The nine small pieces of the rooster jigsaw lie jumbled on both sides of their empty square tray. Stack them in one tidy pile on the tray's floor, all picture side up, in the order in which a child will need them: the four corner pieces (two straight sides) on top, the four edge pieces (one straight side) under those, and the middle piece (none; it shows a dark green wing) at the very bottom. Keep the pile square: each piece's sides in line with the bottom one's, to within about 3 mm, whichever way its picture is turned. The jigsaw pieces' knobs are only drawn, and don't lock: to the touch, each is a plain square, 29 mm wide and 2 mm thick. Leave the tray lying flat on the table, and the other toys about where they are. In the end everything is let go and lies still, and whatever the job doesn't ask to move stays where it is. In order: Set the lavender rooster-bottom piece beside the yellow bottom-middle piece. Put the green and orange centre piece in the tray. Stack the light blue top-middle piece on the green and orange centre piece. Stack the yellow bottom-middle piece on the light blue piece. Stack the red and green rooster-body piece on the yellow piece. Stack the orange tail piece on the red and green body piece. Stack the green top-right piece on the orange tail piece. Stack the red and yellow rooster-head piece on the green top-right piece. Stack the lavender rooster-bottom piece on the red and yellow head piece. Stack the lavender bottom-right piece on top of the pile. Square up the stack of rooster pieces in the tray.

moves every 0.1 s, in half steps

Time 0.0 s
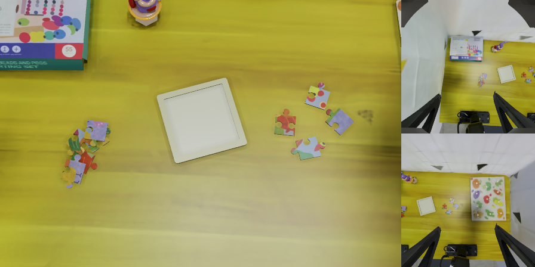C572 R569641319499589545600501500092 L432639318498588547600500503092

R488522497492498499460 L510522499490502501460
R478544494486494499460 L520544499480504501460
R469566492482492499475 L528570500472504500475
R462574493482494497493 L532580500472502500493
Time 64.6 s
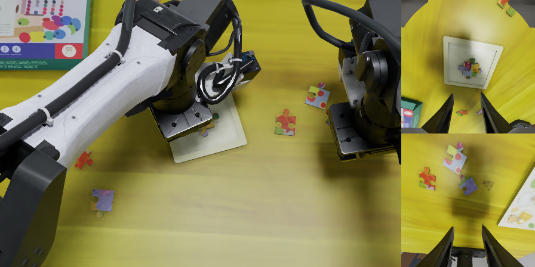C572 R550700308501600496599500517045 L488702319501600501544500410045

R430504547506532500500 L435480485502458498500
R435504543504528500500 L439482485504462498500
R433506543504530502500 L437484487504462498500
R426506545504530502500 L435486485504460498500
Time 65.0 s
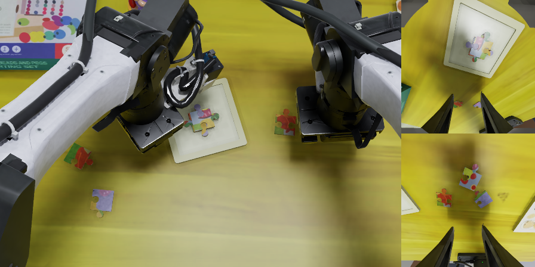C572 R539703314501600495600499505045 L478703315500600498560499420045

R431506541506526502500 L441488490504462498500
R441504536506526502500 L439490489506460498500
R450500530504526502500 L431494489506458498500
R462496525504520502500 L444492494508464499500
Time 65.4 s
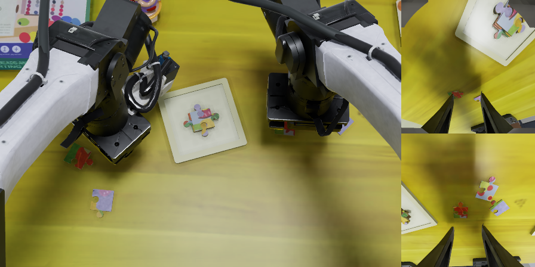C572 R531705318501600496600499493045 L467704311499600496574498432045

R475498518504514502500 L448492496508466499500
R483498513504508502500 L454492497508468499500
R485498513504504502500 L450494496508468499500
R485498509 L462492499508474499500
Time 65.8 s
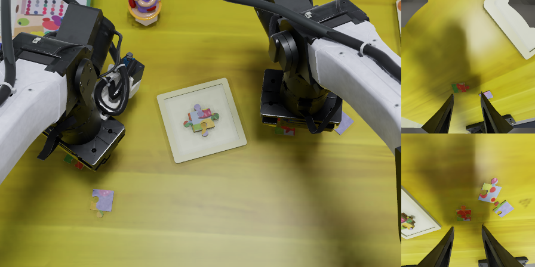C572 R530706319501600496599499488045 L459705308499600495582498443045

R487498509 L468490502508476499500
R487500507 L474490504508476499500
R487500507 L476490504508476499500
R490502503 L480488504508478499500
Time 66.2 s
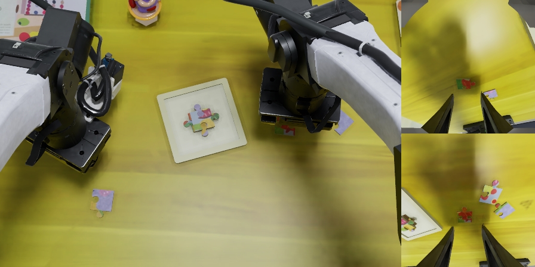C572 R530706319500600497599499488045 L455706307499600495587498451045

R490500503 L487494507508484499500
R490500503 L493498510508488499500
R490502501 L497502508508490499500
R490502501 L497502508508492499500
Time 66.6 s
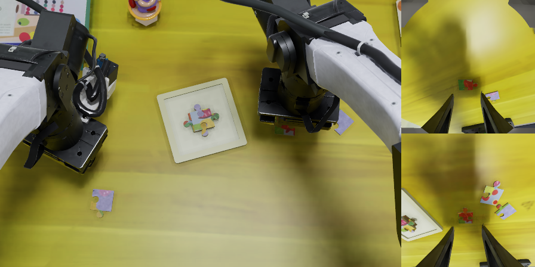C572 R529707319500600497599499488045 L454708307500600496589498454045

R492500501 L496498506506492500500
R494498502 L496494506506492500500
R494498502 L497492508506492500500
R496498502 L497492508506492500500
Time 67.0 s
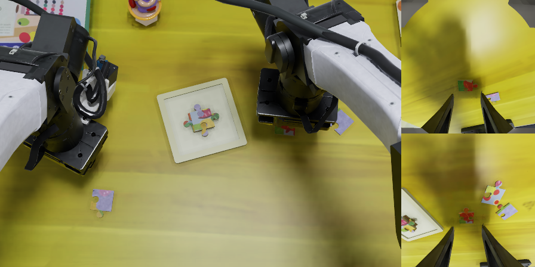C572 R529707319500600497599499488045 L454708307500600496589498454045

R496498502 L497492508506494498500
R498498502 L497492508506494498500
L497492508506494500500
L498492506504496500500
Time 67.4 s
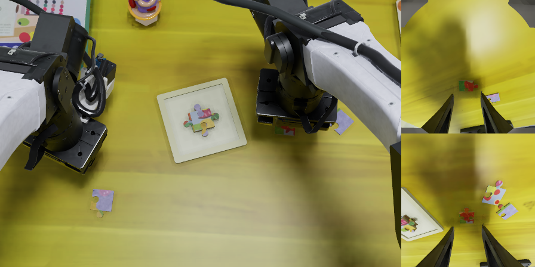C572 R529707319500600497599499488045 L454708308500600497590499456045

L498494504
L500496504
L500496502
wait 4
R498508502
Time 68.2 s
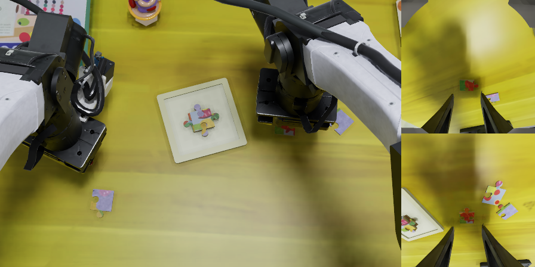C572 R528707320500600498599500488045 L454707308500600498590499457045

R496516502
R496522498
R499522490
R503522486
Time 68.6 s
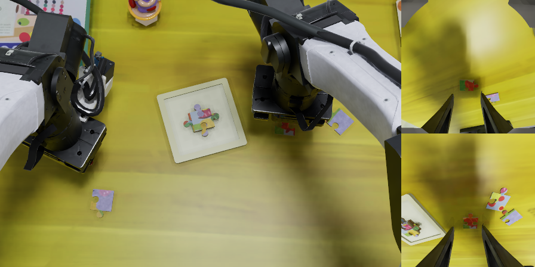C572 R527708322499600500599501489045 L454707308500600498590499457045

R505526482
R507528481494500498500
R510530477492500497500
R510528473490500497500
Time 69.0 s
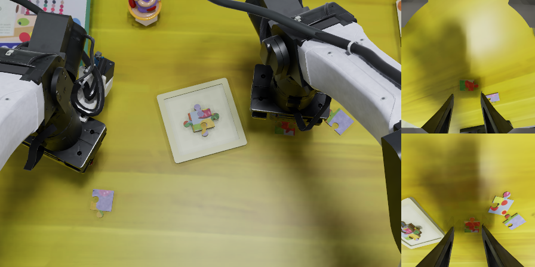C572 R527710323498600502599502488046 L454707308500600498590499457045

R510524475490500497500
R510520475492498495500
R510520475492498497500
R510518475492500497500
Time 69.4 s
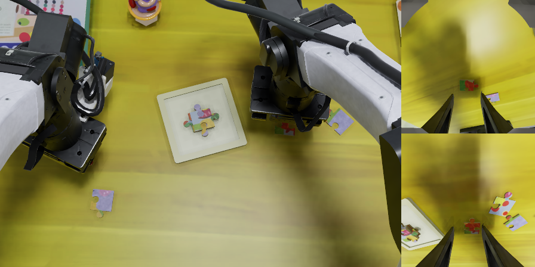C572 R527711322499600501599501488046 L454707308500600498590499457045

R510518475492500497500
R507512482494500498500
R505506490
R502504494
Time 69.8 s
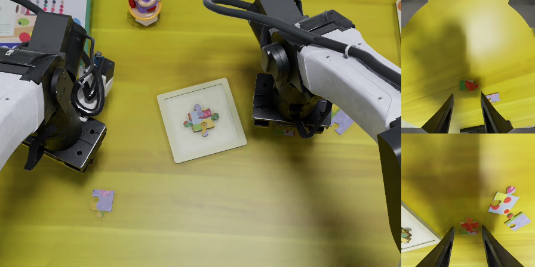C572 R528712320500600499599500488046 L454707308500600498590499457045

R502502496
hold
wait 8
R500502498498500500477
R500502498498500500477
